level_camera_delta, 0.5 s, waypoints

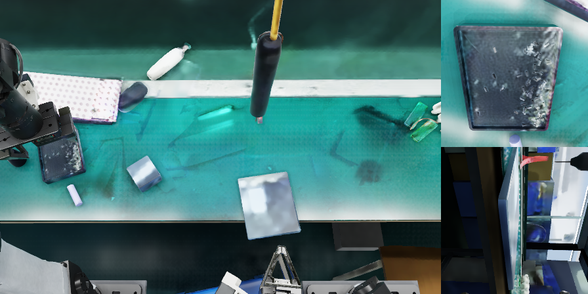R 103 709 82, 9 8 99, 1 -100 7, 58. L -338 638 280, 0 100 0, 94 0 35, 92. Camera 720, -1 92 40, 100 1 0

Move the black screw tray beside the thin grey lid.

R500500500500500500499 L490492511499503500501
